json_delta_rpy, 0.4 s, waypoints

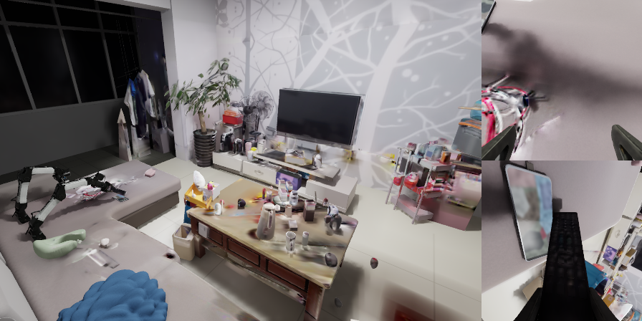R 655 -197 143, 71 -8 -70, 70 6 71, 45. L 380 129 150, 9 -72 -69, -99 -13 1, 93. Camera -233 -2478 1366, 73 55 -40, 60 -80 0

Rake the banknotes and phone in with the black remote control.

{"right": {"position": {"x": 21.1, "y": -9.3, "z": 28.7}, "rotation": {"roll": 0.4, "pitch": -6.4, "yaw": -0.4}, "grip": 0.00}, "left": {"position": {"x": 0.1, "y": 0.0, "z": 0.1}, "grip": 1.00}}
